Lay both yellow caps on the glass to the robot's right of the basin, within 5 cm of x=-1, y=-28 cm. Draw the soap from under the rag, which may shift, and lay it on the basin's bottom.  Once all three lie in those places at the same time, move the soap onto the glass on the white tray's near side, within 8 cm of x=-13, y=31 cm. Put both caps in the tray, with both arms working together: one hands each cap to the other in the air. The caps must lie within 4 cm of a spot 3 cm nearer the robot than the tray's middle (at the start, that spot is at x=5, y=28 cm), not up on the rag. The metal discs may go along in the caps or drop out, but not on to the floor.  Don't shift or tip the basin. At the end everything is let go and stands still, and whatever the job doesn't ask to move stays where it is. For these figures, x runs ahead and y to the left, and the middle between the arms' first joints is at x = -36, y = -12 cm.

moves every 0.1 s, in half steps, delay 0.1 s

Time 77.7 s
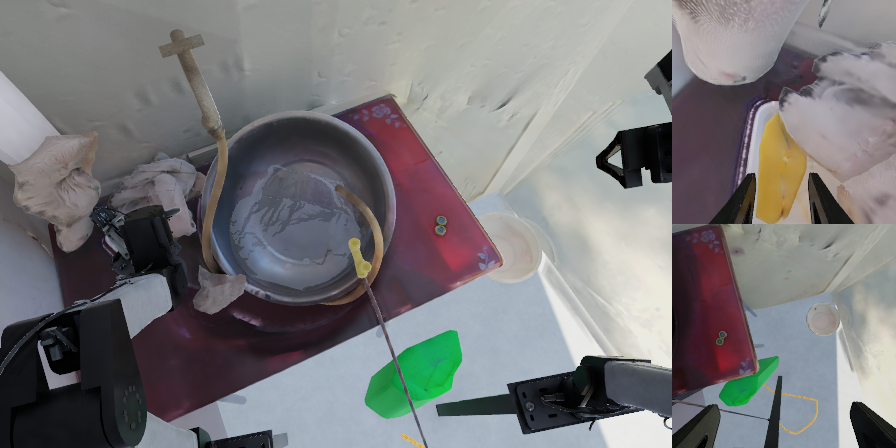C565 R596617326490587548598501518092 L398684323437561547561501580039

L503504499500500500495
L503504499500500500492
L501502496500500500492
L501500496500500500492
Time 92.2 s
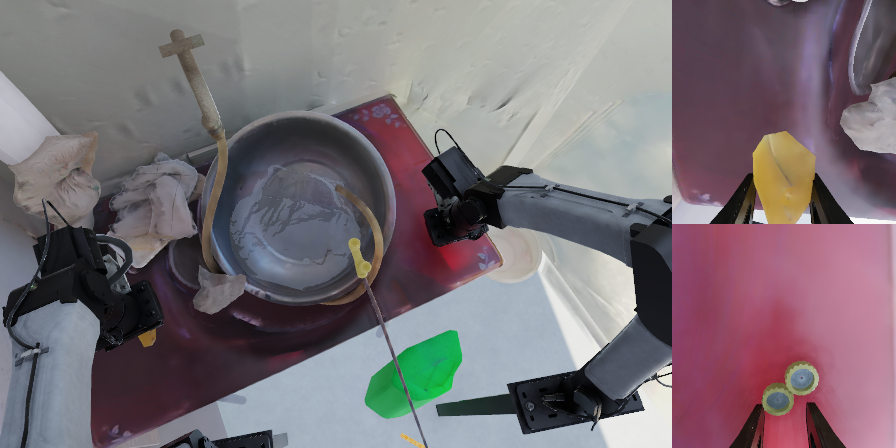C565 R548690331495597522597499526031 L411675282493599509586501551039

R489504506 L449568478492504493500
R489504506 L478568485494506493500
R489504506501498503495 L503562488496506494500
R489504506501498503495 L512560485496504494500
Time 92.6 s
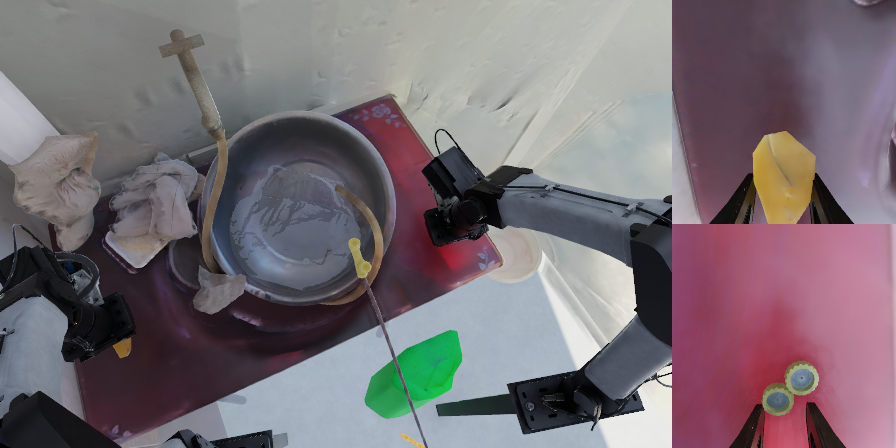C565 R548690331495597522597499526029 L403685281494600507586502551039

R491504507501498503494 L516546487498502495500
R493502508502500501494 L516538487498502495500
R494502509502500501494 L514526486498502495500
R496502509503500499494 L513520488498500495500
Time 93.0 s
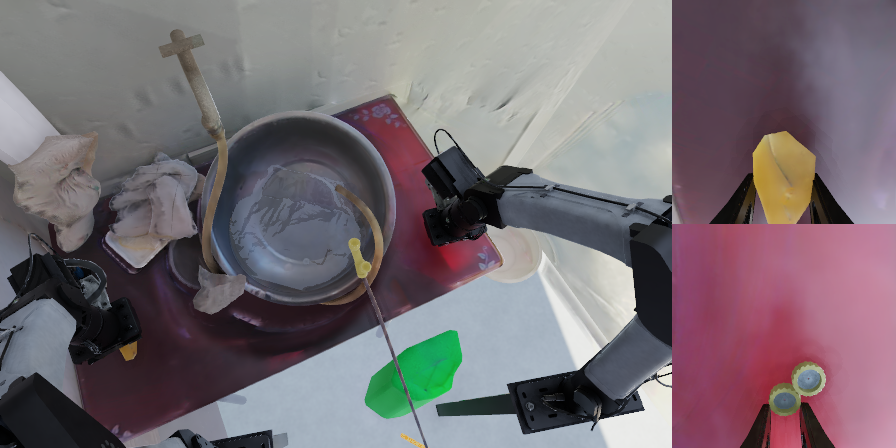C565 R547690331493597522596501526020 L403689281495600507587501550039

R496502509503500499494 L513516488
R497502507503500499494 L513516488
R497502507503500499495 L513516488498500495514
R497502507503500499495 L513516488498500495513
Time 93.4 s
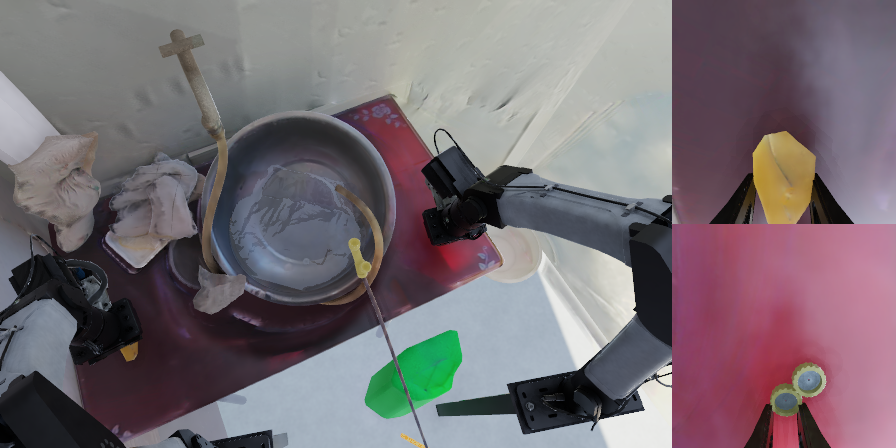C565 R547690331493597522596501526019 L403690280495600506587501550044

R497502507501500498507 L510512491498500495508
R497502507 L506508496
R497502507 L503504497
R497502507
